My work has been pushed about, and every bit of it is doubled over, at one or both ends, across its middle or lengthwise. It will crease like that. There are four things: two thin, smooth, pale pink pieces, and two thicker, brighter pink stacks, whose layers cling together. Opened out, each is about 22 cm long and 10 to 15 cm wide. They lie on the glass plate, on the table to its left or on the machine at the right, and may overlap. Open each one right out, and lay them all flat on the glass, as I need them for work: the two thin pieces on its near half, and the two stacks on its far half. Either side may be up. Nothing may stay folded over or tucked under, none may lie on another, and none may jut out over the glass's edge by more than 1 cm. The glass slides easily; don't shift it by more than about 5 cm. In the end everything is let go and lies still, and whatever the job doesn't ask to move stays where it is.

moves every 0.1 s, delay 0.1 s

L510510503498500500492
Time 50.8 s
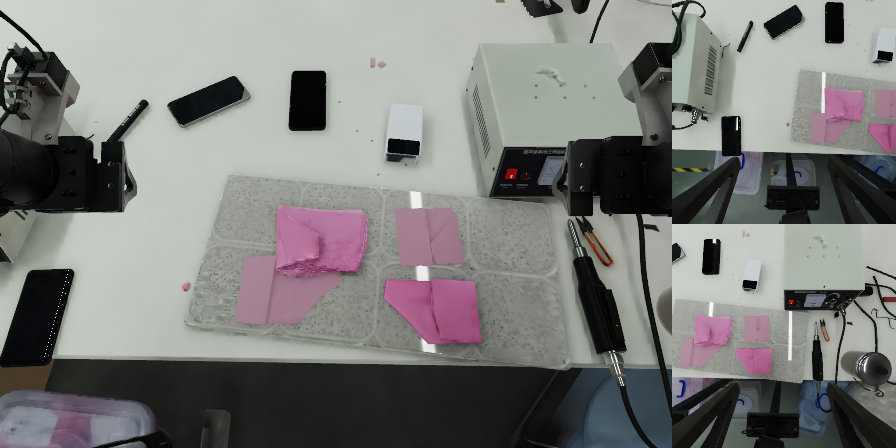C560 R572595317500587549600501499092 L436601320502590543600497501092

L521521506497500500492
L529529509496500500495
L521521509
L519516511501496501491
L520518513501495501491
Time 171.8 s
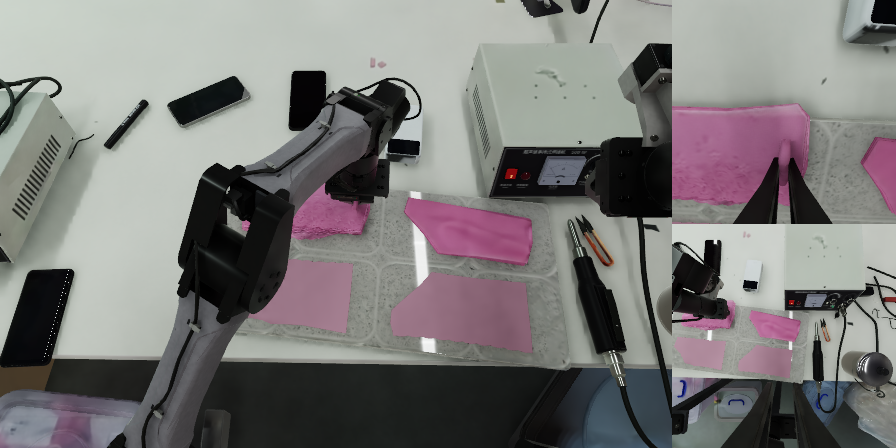C560 R572595317500587549600501499022 L513669360501599515600500493009

hold
L499500497
L499500494
L498500492
L498498491
L498497488
L498497486
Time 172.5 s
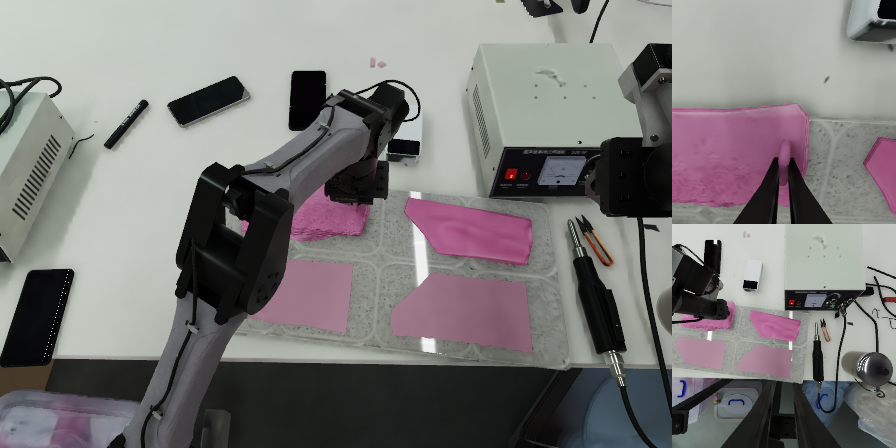C560 R572595317500587549600501499022 L513669360501599515600500494009

L499497488
L499497490
L500497493
L500497493
L500496493
L500496493
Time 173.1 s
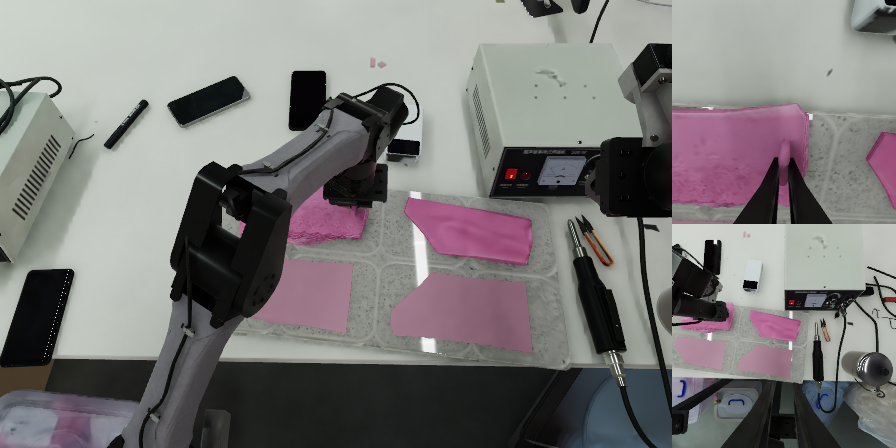C560 R572595317500587549600501499022 L513669358501599515600500494009

L500497494
L500497497
L500497499
L500497501
L500497501
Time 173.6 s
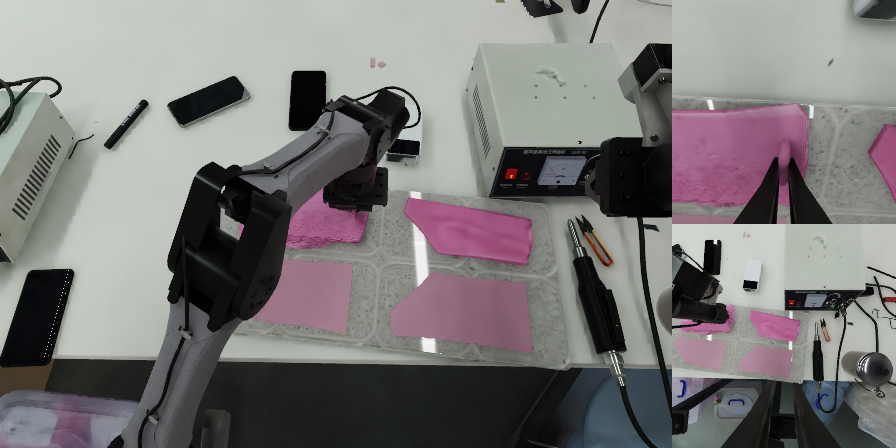C560 R572595317500587549600501499022 L512669356501599514600500494009

L500497502
L500497502
L500497501
L500497501
L500497501
L501497502
L501497502
L501498502
L501498502501500500526
L501498502501500500526
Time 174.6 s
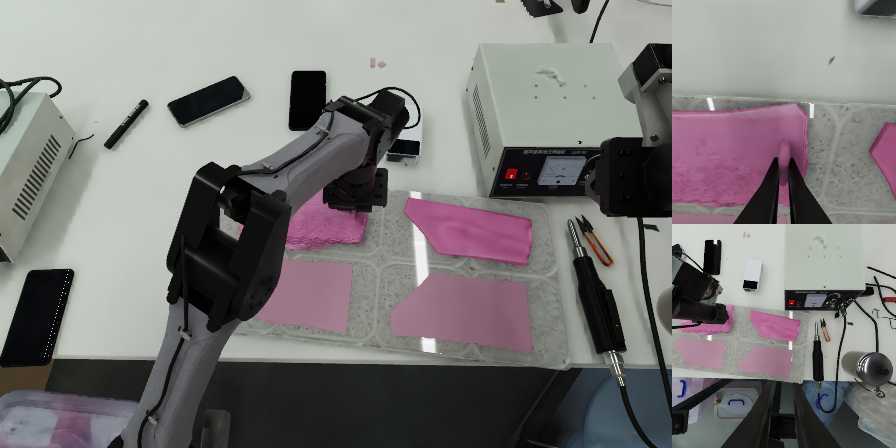C560 R572595317500587549600501499022 L512669356500599513600500494012

L501498502501500500520
L501498502
L501498502
L501498502
L501498502
L501498502
L501498502
L500498502
L500498502
L500498502
L500498502
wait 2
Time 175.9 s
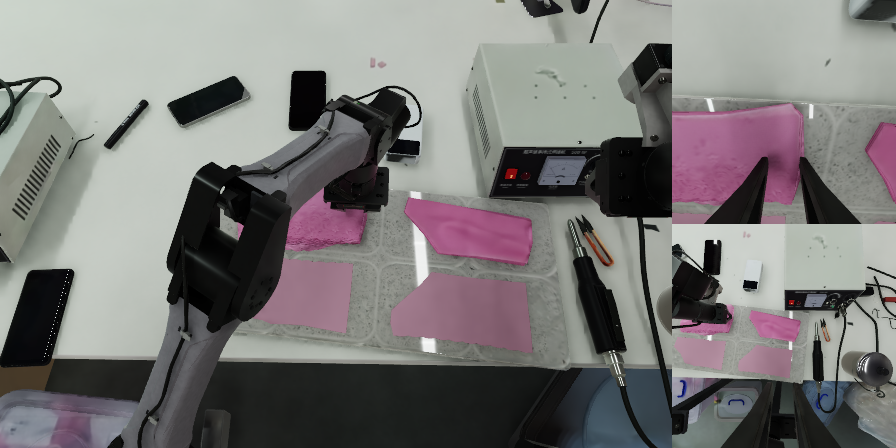C560 R572595317500587549600501499022 L513669356501599514600500493034

L499480500
L499459500
L482450491502500500500
L462455478502499501500
L445464464500499503500
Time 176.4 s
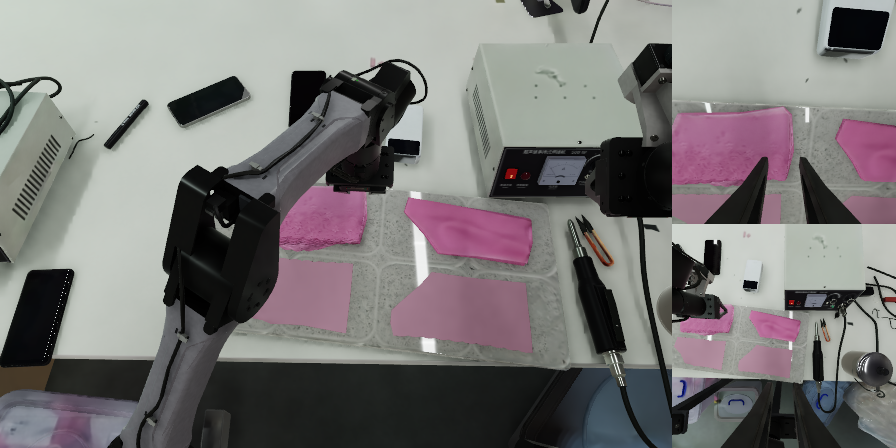C560 R572595317500587549600501499022 L513656357504598519600497493034

L440466469503499502500
L441468475505499502500
L444471477506500501500
L447471479507501501500
L448472479507501501500
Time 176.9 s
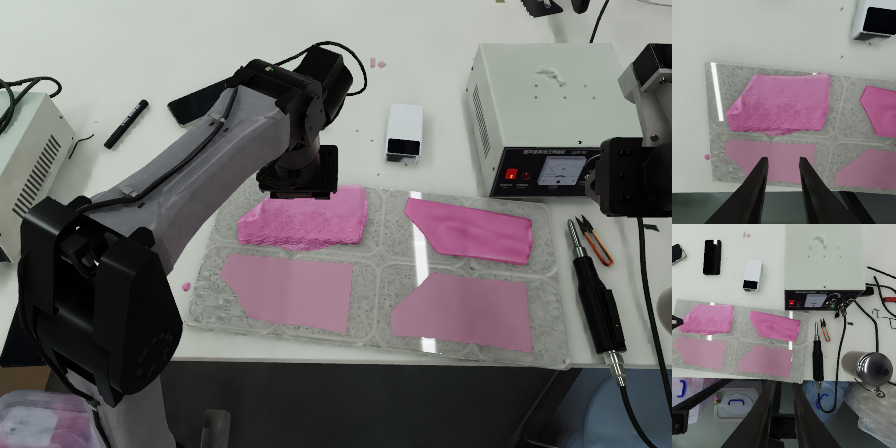C560 R572595317500587549600501499022 L490638344502597523600498498034

L448471479506501501500
L448472477505501502500
L447474474504502502500
L447477469502502502500
L447478467500503502500
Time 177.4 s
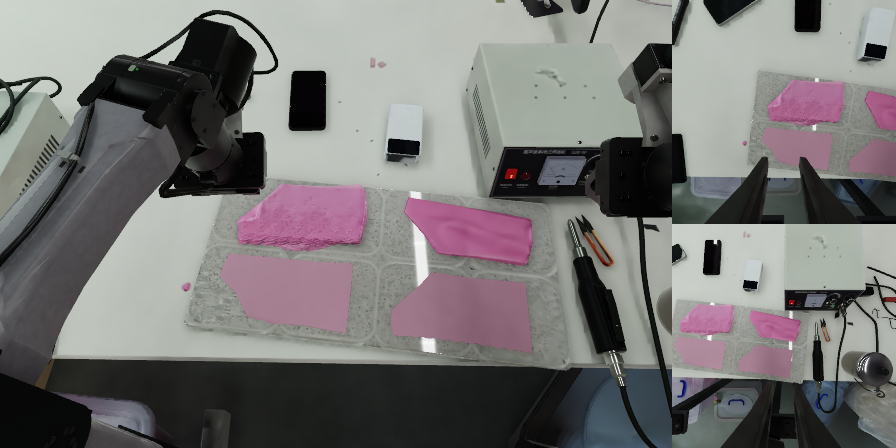C560 R572595317500587549600501499022 L469621337502593536600497502034

L450478467500504501500
L453479466499505500500
L456477467500505499500
L458473469501506499500
L459468471503507498500
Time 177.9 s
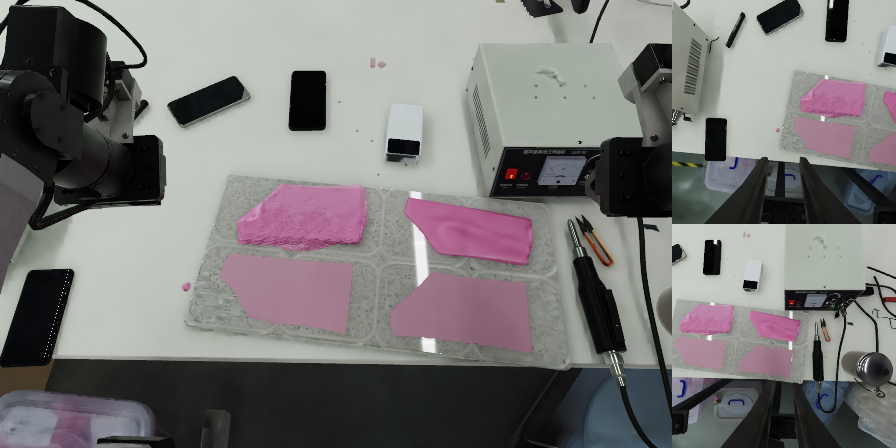C560 R572595317500587549600501499022 L447609327498591541600499507034

L477479481501508498500
L495493489499509497500
L509504497498510497500
L509507501498508497500
L507506502499506497500
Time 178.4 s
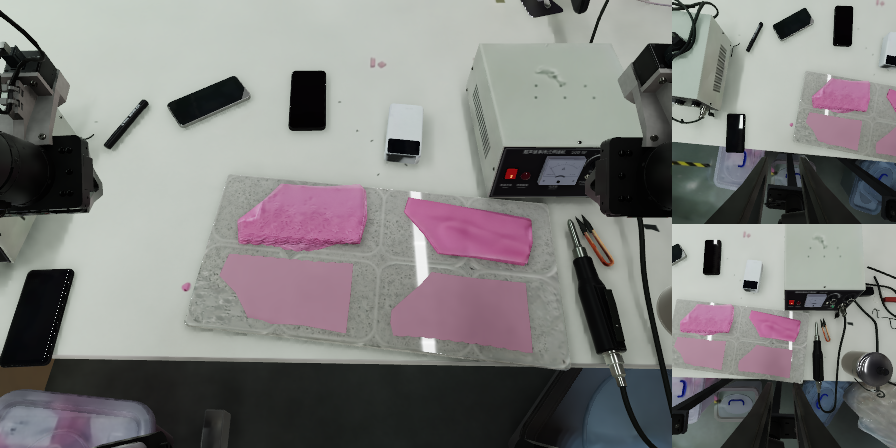C560 R572595317500587549600501499022 L434600320497590544600500506034

L506506502499505497500
L505506502499504497500
L503506502499502498500
L501506502
L500505502
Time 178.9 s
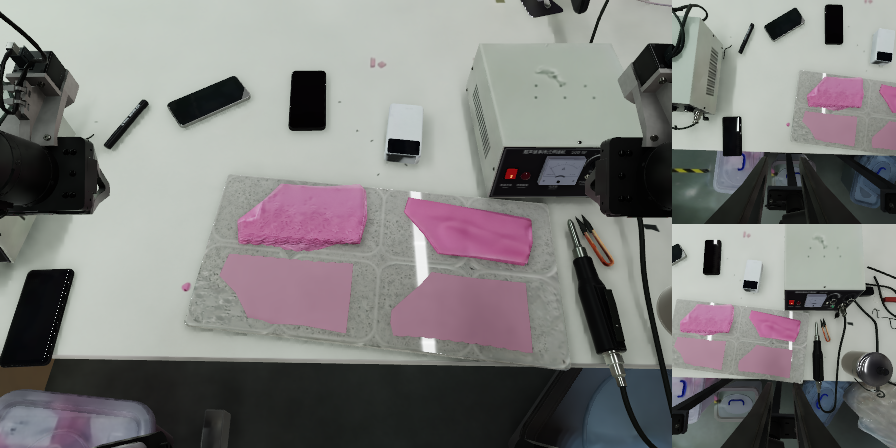C560 R572595317500587549600501499022 L436600320502590544600498501034

L499502502
L499501502
L498501502
L499501502
L499501502
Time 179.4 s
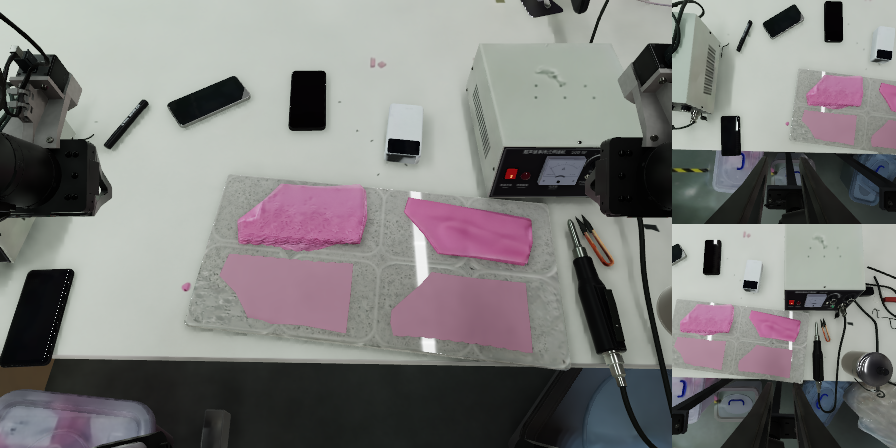C560 R572595317500587549600501499022 L437601320502590543600497501034

L499500502
L498500502
L499500502
L499500502
L499500502
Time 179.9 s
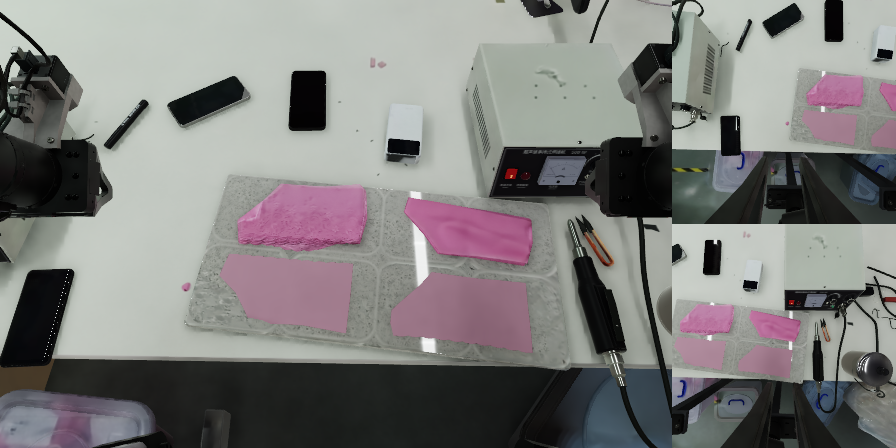C560 R572595317500587549600501499022 L437601320502590543600497501034

L499499502
L499499501
hold
hold
hold
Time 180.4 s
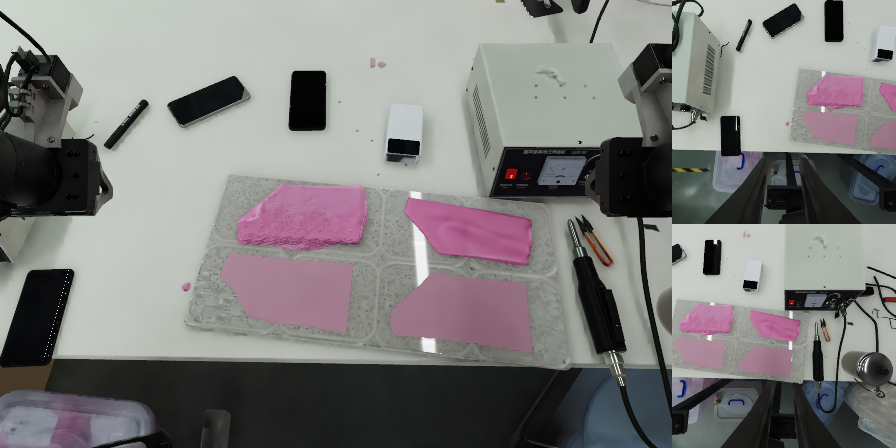C560 R572595317500587549600501499022 L437601320502590543600497501034

done
